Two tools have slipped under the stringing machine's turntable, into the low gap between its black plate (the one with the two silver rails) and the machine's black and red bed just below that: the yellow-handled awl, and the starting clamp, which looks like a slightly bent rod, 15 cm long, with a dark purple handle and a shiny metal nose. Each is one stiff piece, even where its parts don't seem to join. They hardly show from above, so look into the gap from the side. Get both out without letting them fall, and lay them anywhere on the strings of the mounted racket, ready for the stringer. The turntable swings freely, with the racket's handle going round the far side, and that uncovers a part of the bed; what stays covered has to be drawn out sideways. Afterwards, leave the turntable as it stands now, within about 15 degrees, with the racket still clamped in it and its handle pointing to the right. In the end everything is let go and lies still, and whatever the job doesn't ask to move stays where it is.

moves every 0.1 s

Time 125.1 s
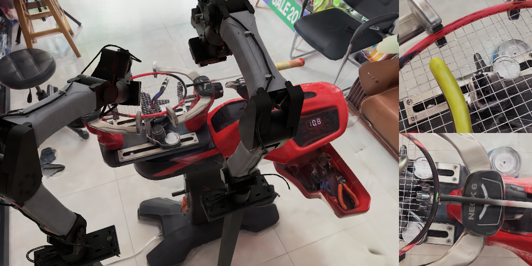C551 R503641427482587545593500537028 L447663423505569572600502491050

L472445466496502500500
L469450460493503501500
L470459458491504502500
L474466458490504502500
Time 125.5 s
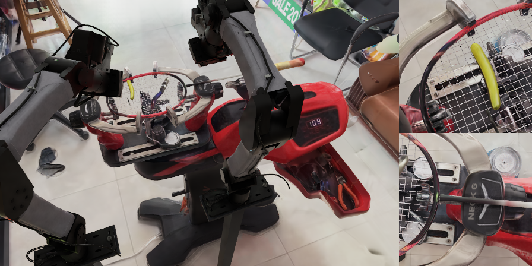C551 R503641427482587545593500537028 L438650415506574567600501491050

L481474465492504502500
L486479471495504501500
L492484480498503501500
L495485487
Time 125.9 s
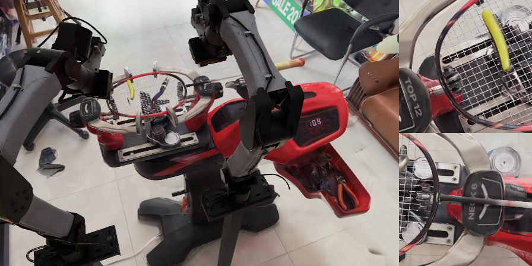C551 R503641427482587545593500537028 L434648408506580559599501488050

L497483492503502500500
L497482495505501500500
L497480497506501500500
L497481498507501500500
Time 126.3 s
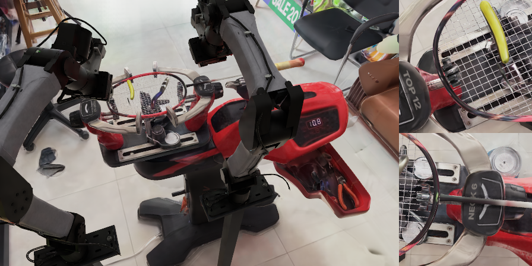C551 R503641427482587545593500537028 L434648406507581558599501487050

L497482499506500499500
L498487500505500499500
L499494502
hold
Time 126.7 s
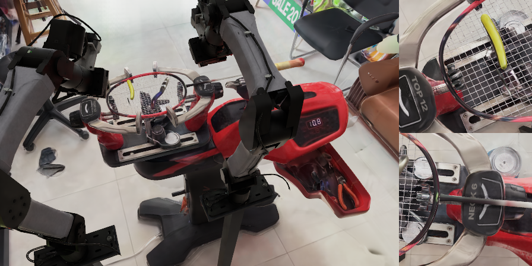C551 R503641427482587545593500537028 L433643406507578562599501487050

L501502502
L501502502
L501502502
L501502502
L501501502
L500501502
L500502502
L501501502
L500502501
L500502501
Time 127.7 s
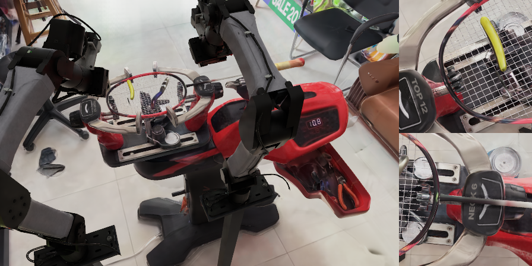C551 R503641427482587545593500537028 L433643406508578563599501487050

L500503500
hold
hold
hold
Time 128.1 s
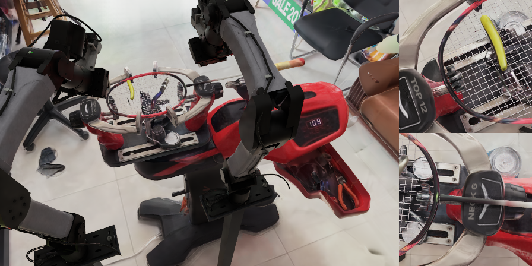C551 R503641427482587545593500537028 L433643406507578562599501487050

hold
hold
hold
hold
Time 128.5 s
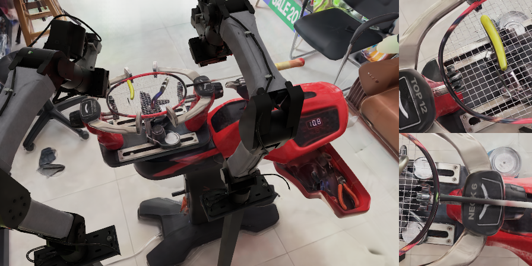C551 R503641427482587545593500537028 L433643406507578562599501487050

hold
hold
hold
hold
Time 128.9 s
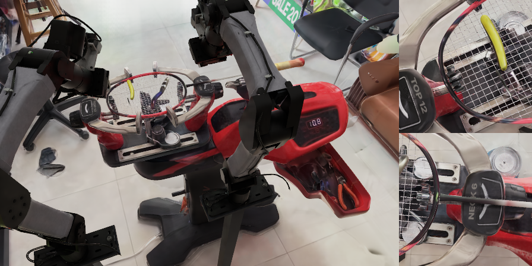C551 R503641427482587545593500537028 L433644406507578562599501487050

hold
hold
hold
hold
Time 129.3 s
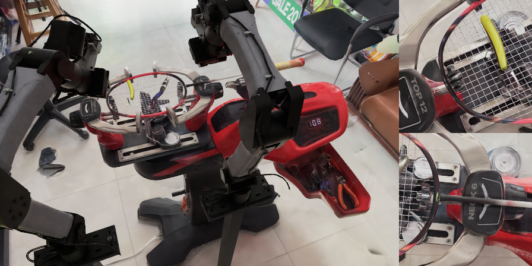C551 R503641427482587545593500537028 L433644406507578562599501487050

done
